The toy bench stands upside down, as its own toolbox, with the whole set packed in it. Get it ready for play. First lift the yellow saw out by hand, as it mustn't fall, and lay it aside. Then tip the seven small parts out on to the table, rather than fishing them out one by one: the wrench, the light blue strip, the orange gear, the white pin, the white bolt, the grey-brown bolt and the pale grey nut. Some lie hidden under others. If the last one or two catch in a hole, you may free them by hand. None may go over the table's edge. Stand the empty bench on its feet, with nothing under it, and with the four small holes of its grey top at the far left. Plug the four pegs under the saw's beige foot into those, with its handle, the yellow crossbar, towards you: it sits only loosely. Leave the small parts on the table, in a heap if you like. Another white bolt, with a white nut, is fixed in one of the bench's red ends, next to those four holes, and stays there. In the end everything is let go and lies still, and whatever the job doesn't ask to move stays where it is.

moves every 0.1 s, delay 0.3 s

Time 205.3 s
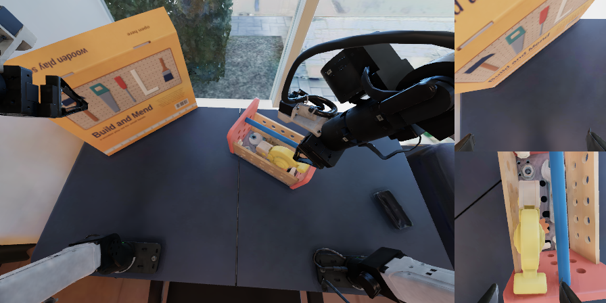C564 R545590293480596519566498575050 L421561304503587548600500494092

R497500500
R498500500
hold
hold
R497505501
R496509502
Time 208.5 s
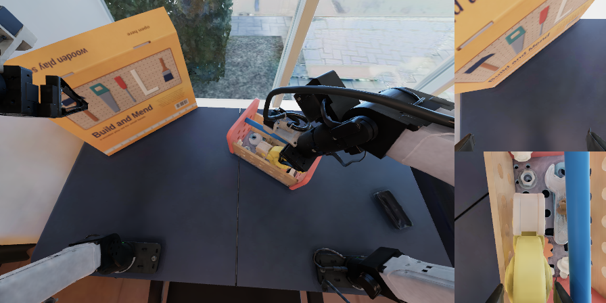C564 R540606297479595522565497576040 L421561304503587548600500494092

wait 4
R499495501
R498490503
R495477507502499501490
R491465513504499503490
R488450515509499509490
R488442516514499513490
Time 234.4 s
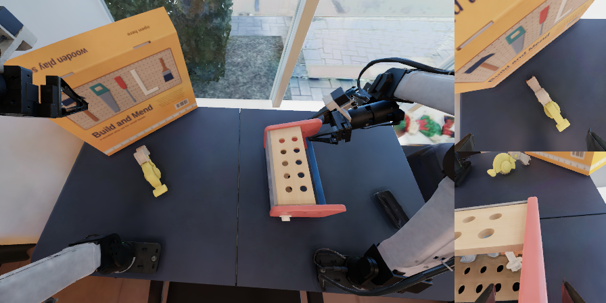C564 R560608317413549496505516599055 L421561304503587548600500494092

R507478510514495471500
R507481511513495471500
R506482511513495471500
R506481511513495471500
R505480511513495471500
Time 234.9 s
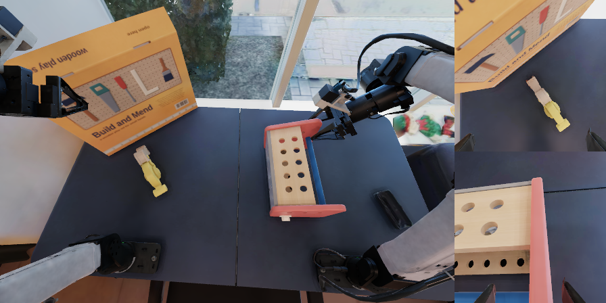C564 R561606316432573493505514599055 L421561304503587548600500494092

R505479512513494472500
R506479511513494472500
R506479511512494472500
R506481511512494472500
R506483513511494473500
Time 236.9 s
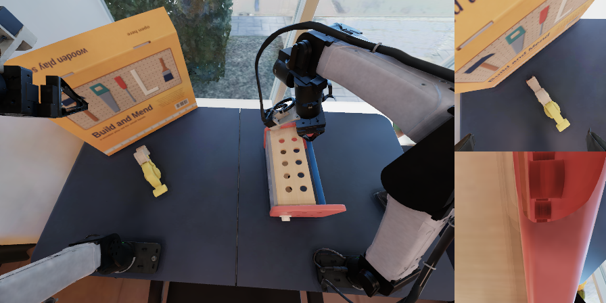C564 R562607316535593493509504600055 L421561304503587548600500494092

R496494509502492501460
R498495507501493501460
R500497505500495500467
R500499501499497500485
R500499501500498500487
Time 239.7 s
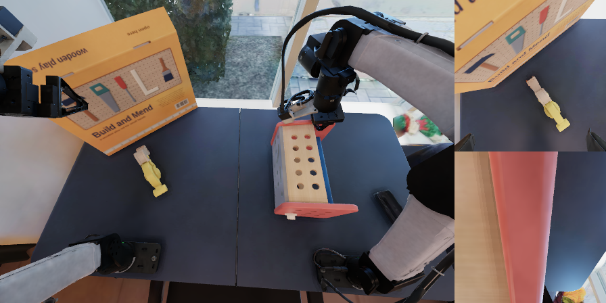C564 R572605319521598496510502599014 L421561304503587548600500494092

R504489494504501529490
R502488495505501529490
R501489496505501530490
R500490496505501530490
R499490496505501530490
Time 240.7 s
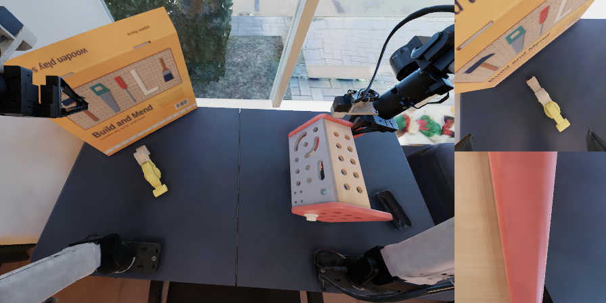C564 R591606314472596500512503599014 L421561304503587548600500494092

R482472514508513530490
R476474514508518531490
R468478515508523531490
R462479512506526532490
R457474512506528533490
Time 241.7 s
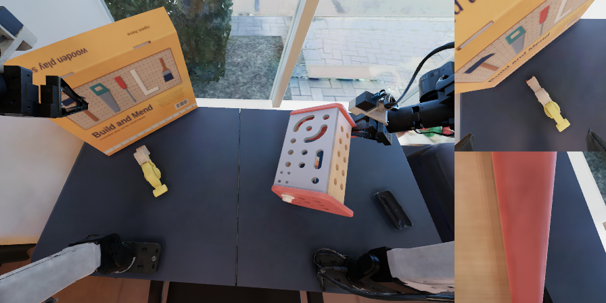C564 R584607317442574534539488591014 L421561304503587548600500494092

R453485494500523533490 L501503500502498501474
R455489490498523532490 L502506500503496501474
R458490488497523532490 L504514499507492502488
R461490489498523531490 L504519498510488503500
R464489488499524530490 L505524495512483504500
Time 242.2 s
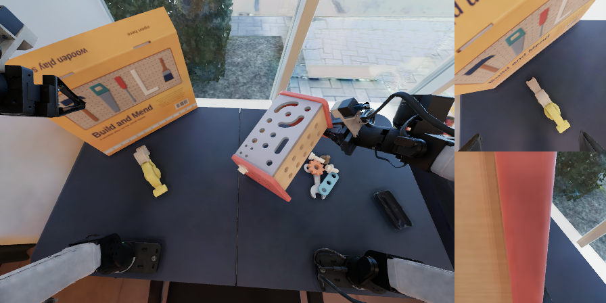C564 R567608319443550565565479573014 L422562305503587550600500494067

R466488488501525529490 L503527494513480504500
R469487488502527527490 L500530495513477504500
R473486489504530527490 L497530495513476505500
R478485490505533526490 L495529496513475505500
R481487492506535526490 L493528496514474505500
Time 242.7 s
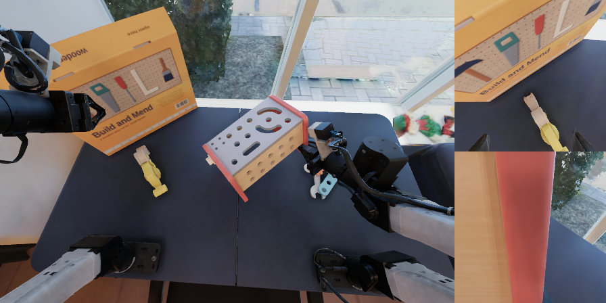C564 R548614308453536581583487554014 L428573306491574567600505508067

R495487500503531523490 L489518496511478504500
R498490500504532522490 L489516496511479504500
R495487498506532522490 L491513498513480505500
R491486497507530523490 L493515497512483505500
R489485498507527522490 L491513497510483504500
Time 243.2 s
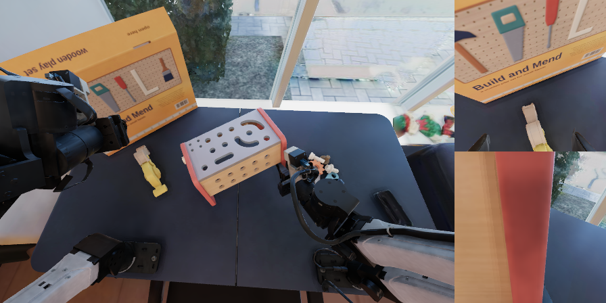C564 R539618299470531590593488535014 L430582306475563573596506527067

R490484501508526520490 L491510497510485504500
R491484502508524519490 L493509498509487504500
R492485503508522519490 L493509497507489504500
R494485504508520519490 L493507497505490503500
R495484505507518518490 L493505498504491503500
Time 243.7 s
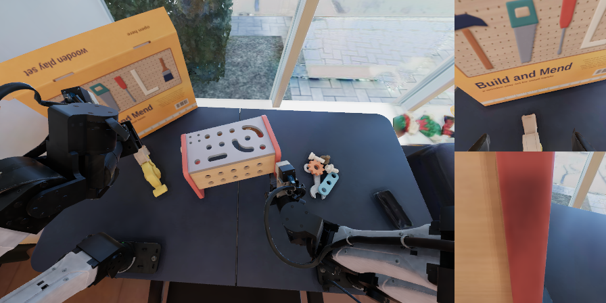C564 R534622292488527596599491515014 L431588306461552576591505542067

R495484505507517517490 L495505498504493502500
R494484504508516517490 L496506498504494502500
R493485503508515517490 L496506498504494503500
R493486503508515516490 L496506498504494503500
R494485504508513516490 L496505498503495503500
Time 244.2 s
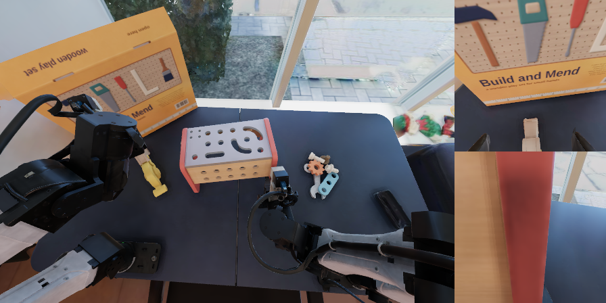C564 R532623291497526597600492505014 L431590306456548576588504548067

R495484505508512516490 L495504497502496502500
R496483506507511515490 L495502498501496502500
R496482507507510515490 L496502498501497502500
R496482508508510514490 L496502498501497502500
R497482507508510514490 L497501498501498502500
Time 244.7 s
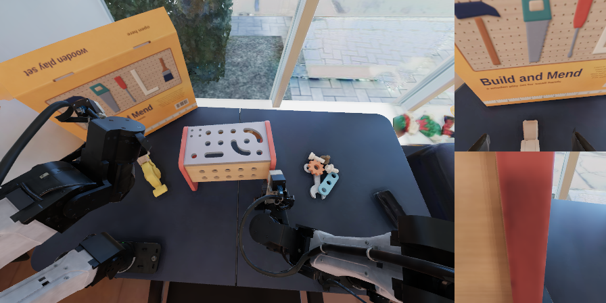C564 R531624290501525597600494501014 L431591306454546576586504550067

R497482507507509514490 L497502498
R498483505506508514490 L498501499
R500487504505506512490
R501491502504505509490
R501495501502503506490
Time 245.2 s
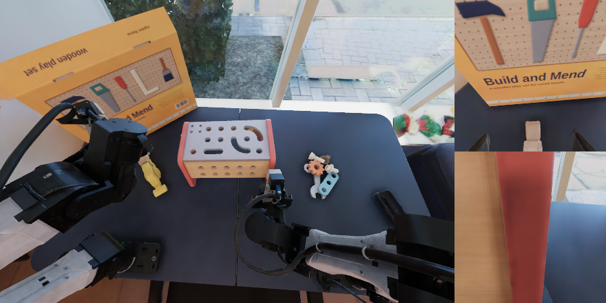C564 R530622291504522597600498496014 L430591306451544575585505552067

R500498501501501503490
R499499500
hold
hold
hold
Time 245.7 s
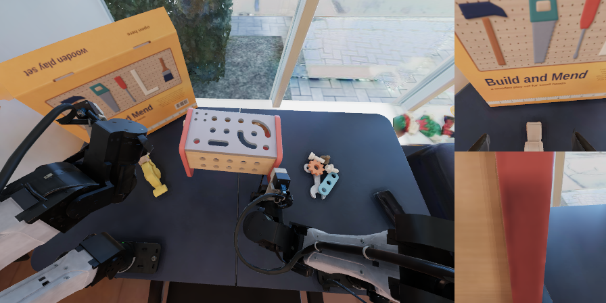C564 R530620292507519598599506491014 L430591306451544575585505552067

R500504500499499498490
R500509500499498497490
R501518501498498495490
R503529500497498491490
R505535499496497488490
R505534499496497488490
R505526499496497490490 L500506500
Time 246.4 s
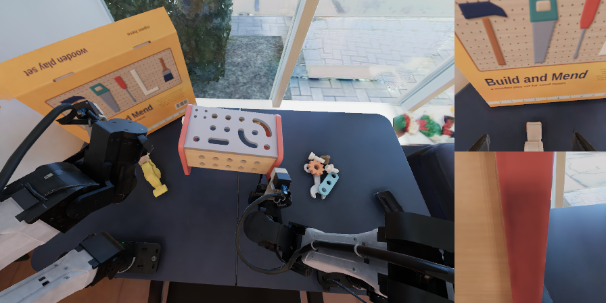C564 R529621292507517598599509492014 L430591306451544575585505552067

R506521498496498491490 L501511500
R505515499497498494490 L500523499501500500500
R505511499498499496490 L501532500502500500500
R505510499498499496490 L499540498502500502500
R505510499497499495490 L498543498501499502500
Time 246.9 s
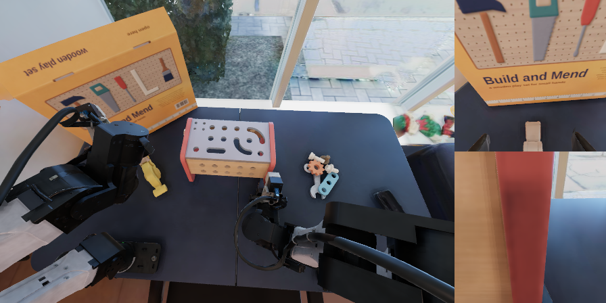C564 R530628292506518598600503493014 L430594306452543576585502552067

R505510499497499495537 L497542497500499503500
R505509499498499495537 L497540497500499503500
R504510499497498494525 L497534497500499503500
R505512498496497491500 L496529497499499503500
R504512495496497490500 L497520497498499503500
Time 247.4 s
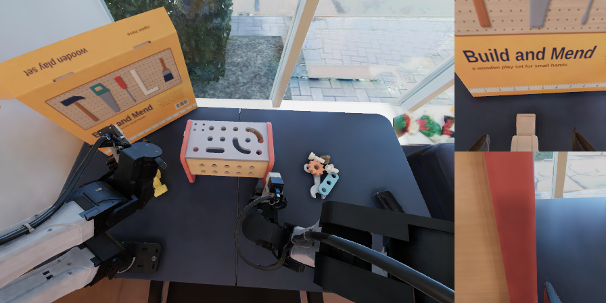C564 R529628292507517598599507492049 L431611306453539579585498552067

R503511492496497490500 L497513497498499503500
R502505483496497492500 L498506499
R501498475498497495500 L498502500
R500479469501494503500
R504468469502493507500
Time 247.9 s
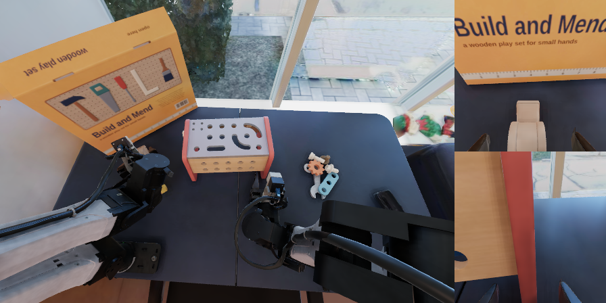C564 R532631291509520598600497491049 L430620305452539578585500552067

R508474477501495505500
R510476484501494504500
R512481487500492502500
R514482487500490498500
R509486488499490496500
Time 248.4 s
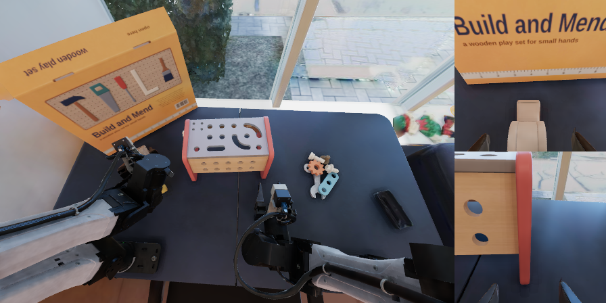C564 R532621281502519598600501498049 L430620305451539578585500553067

R506492490498490493500
R503498491498491492500
R502501492497491492500 L500500500500500500460
R502503492497491492500 L500500500500500500460
R502501492497491493500 L500500500500500500460
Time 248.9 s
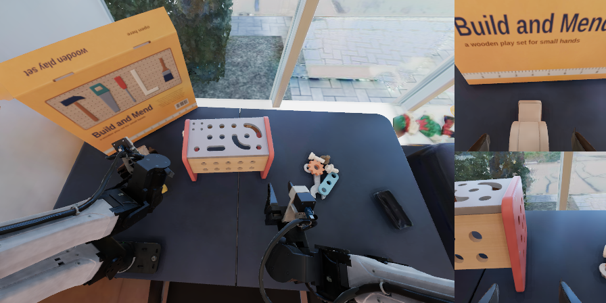C564 R536612279495517598600507503049 L430620305451539578585500553067

R502502492498491493500 L500500500500500500470
R502503491498491493500 L500500500500500500471
R501505492498491493500 L500500500500500500471
R500507493498492493500
R499510494497493492500
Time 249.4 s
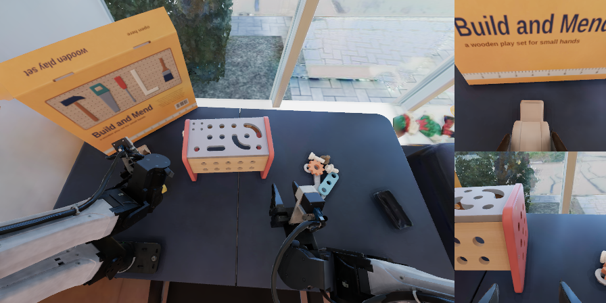C564 R538608278492517598600506507049 L430620305451539578585500553031

R498511495497494492500
R498509495498494494500
R497508495498494495500
R498507496498495496500
R498504497499497497500
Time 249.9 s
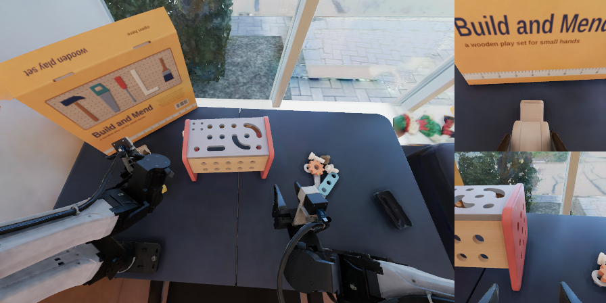C564 R538608277490518598599504510049 L430620305451539578585500553031

R500503498
R501503499
R502502500
hold
hold
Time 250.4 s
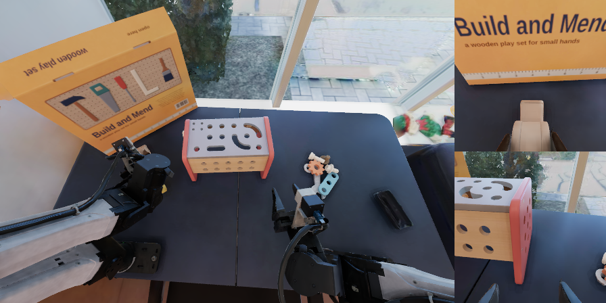C564 R538610276486520597599501514049 L430620305451539578585500553031

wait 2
L500495500
L500490500
L501475500499501500490
L504461503499503498490
L509441509499506494490
L513428514498509491490
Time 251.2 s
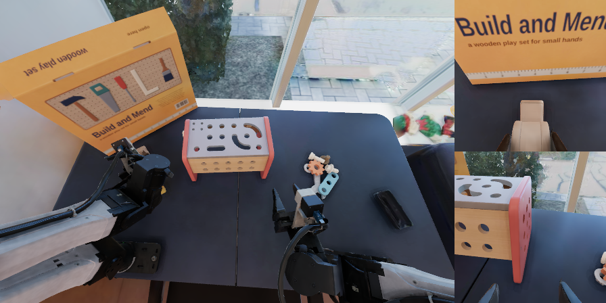C564 R538610276486520597599500514049 L429619303449541576585506553031

L516423514494511490490
L518424514491514490490
L526431515489516489490
L532437515488518488490
L539445516486518488490
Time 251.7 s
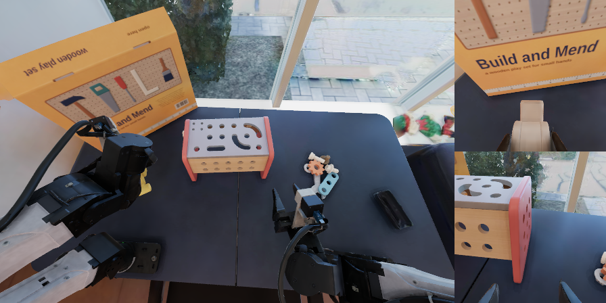C564 R538610276486520597599500514049 L430597304456553573589511545031

L542450516485518488490
L545458517486517488490
L547466516487517488490
L539476512491513490490
L537485510493512491490
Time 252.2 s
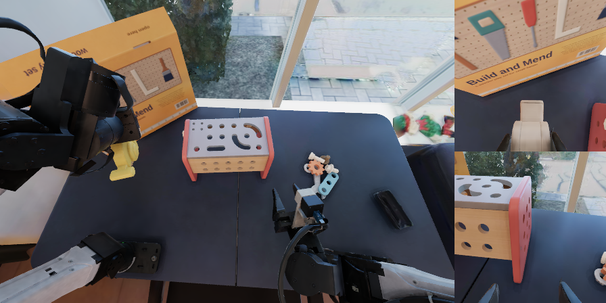C564 R538610276486520597599500514049 L442576309475573564596511525031

L534490508494510492490
L533492507494509493490
L529493506495508493490
L525491505497507494490
L519490503499505494490
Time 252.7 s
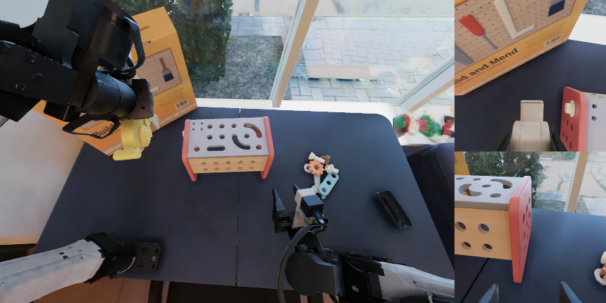C564 R538610276486520597599500514049 L454573314487583555599508512031

L517490502499504495490
L515491502499504495490
L516491503499504495490
L516492502499504495490
L516491502499504495490
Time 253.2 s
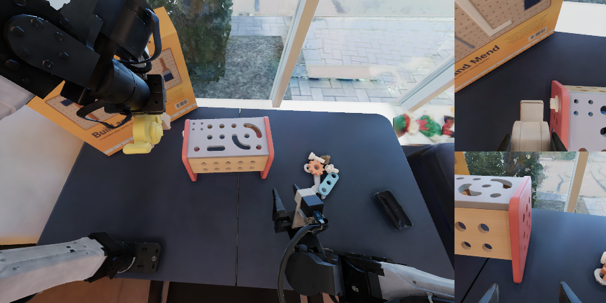C564 R538610276486520597599500514049 L459574316491586551600506507031

L514491502500504496490
L511490501501503496490
L509490500501502496490
L508489500501502496490
L507490500501502496490
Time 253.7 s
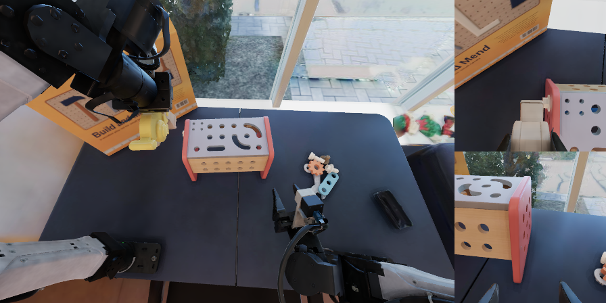C564 R538610276486520597599500514049 L462575316494587548600505504031

L507490500501502496490
L506492500501502497490
L504495499
L502498499
hold
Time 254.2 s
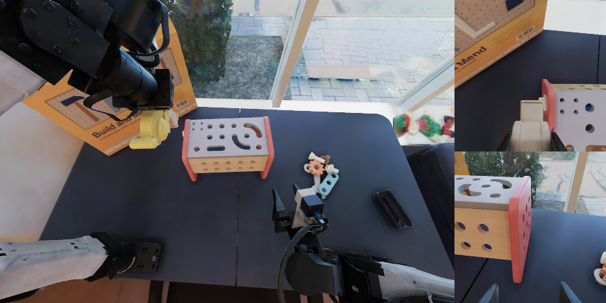C564 R538610276486520597599500514049 L464573317497587549600502503031

hold
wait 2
L503500500501499500490
L507500499502499500490
L516502498505498501490
L521503499506497501490
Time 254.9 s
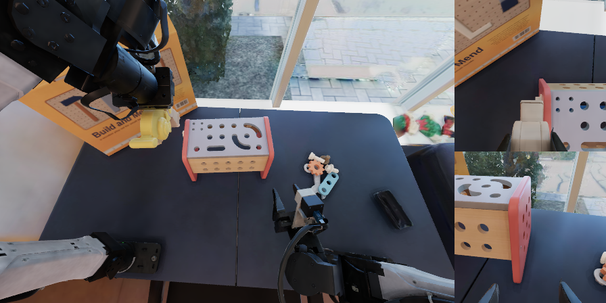C564 R538610276486520597599500514049 L465572316498587549600501502030

L514505501505495501490
L509509501504494502490
L508510502504494502490
L509512501504494503490
L506514501502494503490
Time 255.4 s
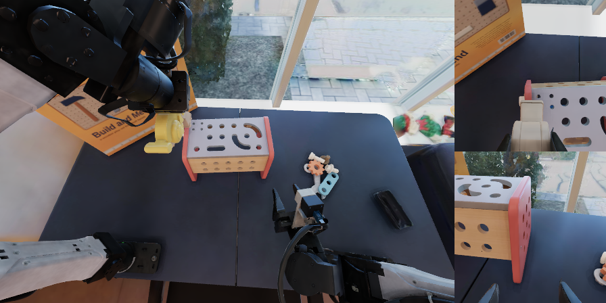C564 R538610276486520597599500514049 L474571315500584555600500499030

L501515501501494504490
L499514502501495503490
L500515502502495503490
L501516501501495503490
L500516500501496503490
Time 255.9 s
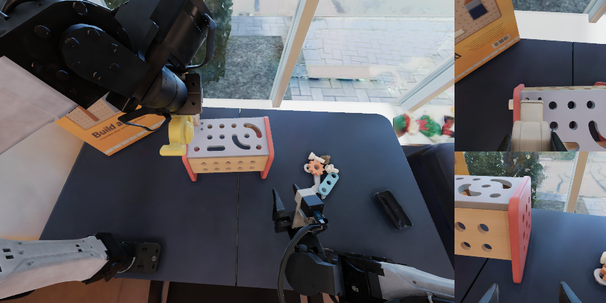C564 R538610276486520597599500514049 L478572315500581558600500501030

L498516501500496503490
L496516501500496503490
L495514501500496503490
L495513501499496503490
L495512501499496503490
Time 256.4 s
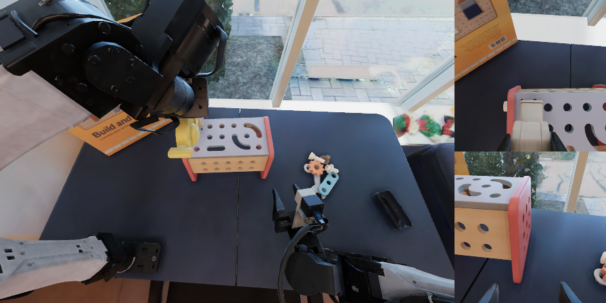C564 R538610276486520597599500514049 L480573314499580559600500501030

L495511501500497503490
L495510501500497503490
L496509501500497502490
L497505501
L499503500
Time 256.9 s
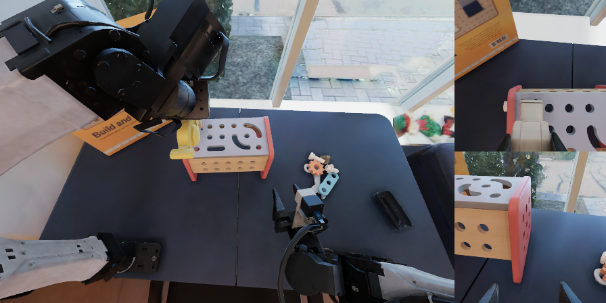C564 R538610276486520597599500514049 L480575315496581559600502503030

L499502500
hold
hold
hold
hold
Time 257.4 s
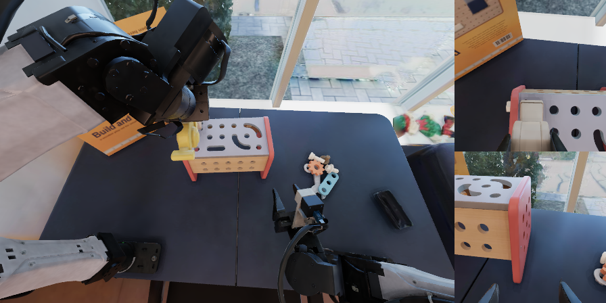C564 R538610276486520597599500514049 L479577315495581559600503505030

L500500500
L500501500
L500503500
L500505500
L500504499
L500502499
L500501499
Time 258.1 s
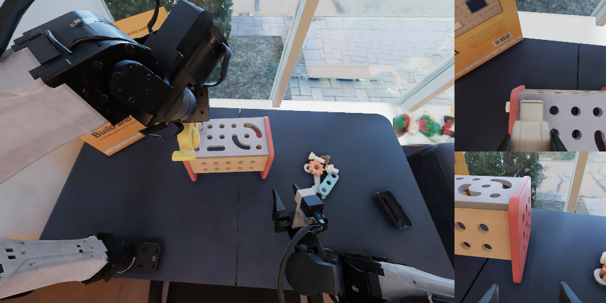C564 R538610276486520597599500514049 L479578315495581559600503505030

L500502499
L500501499
L499501499
L499501501498501499490
L499500502496501499490
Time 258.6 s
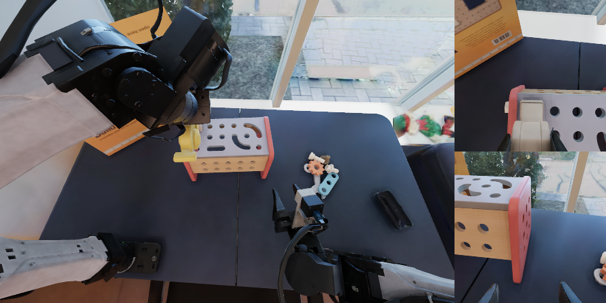C564 R538610276486520597599500514049 L479579315494581559600503505030

L500499504494501499490
L502499505491501498490
L502498505492501498490
L502498505493502497490
L502499503495502498490
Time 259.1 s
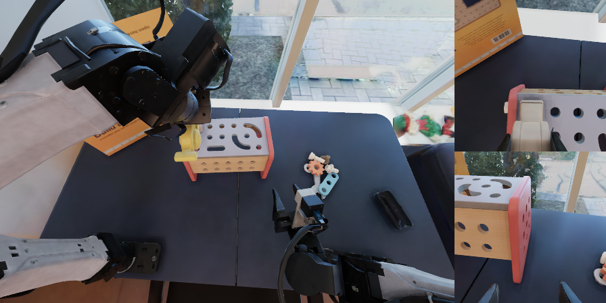C564 R538610276486520597599500514049 L479580316494583555600504505030

L502499501496502498490
L502499501497502499490
L502499501497502499490
L502499501497502499490
hold
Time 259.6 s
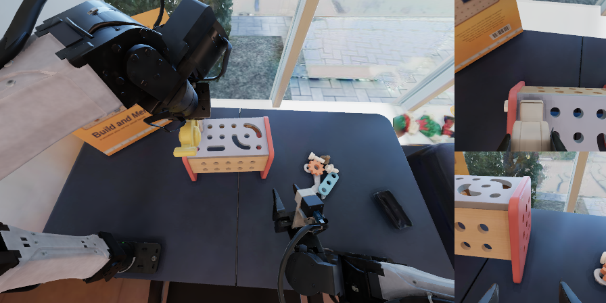C564 R538610276486520597599500514049 L479580317494585553600503506030

hold
L502500499
hold
hold
hold
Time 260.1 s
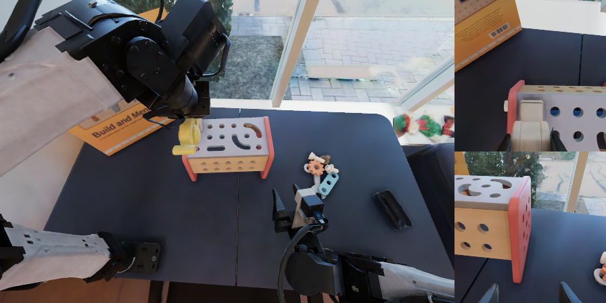C564 R538610276486520597599500514049 L479580317495586551600503504030

L500500499499497499490
L499501499498494499490
L499502499497495499490
L499502500497496499490
L499502501498501499490
L500502501498506499490
L499503500497504499490
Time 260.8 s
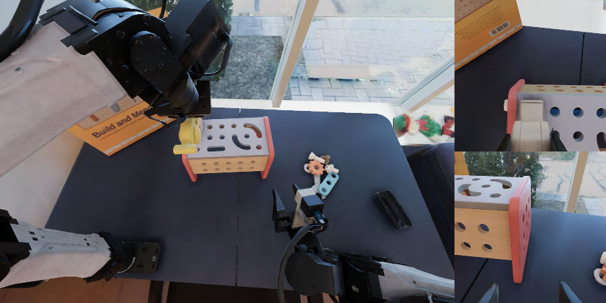C564 R538610276486520597599500514049 L479580317494587549600504505030

L499503500497502500490
L499503500496497500490
L499503501495493500490
L500503504494494500490
L499503505493495499490
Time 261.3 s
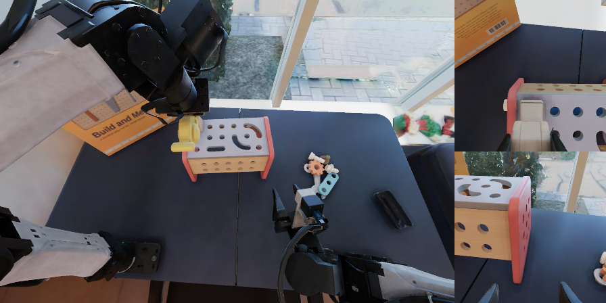C564 R538610276486520597599500514049 L479580318496589546600503504030

L499504507493498498490
L500505508492500498490
L500506506493501499490
L500507506493501500490
L500505506493500500490
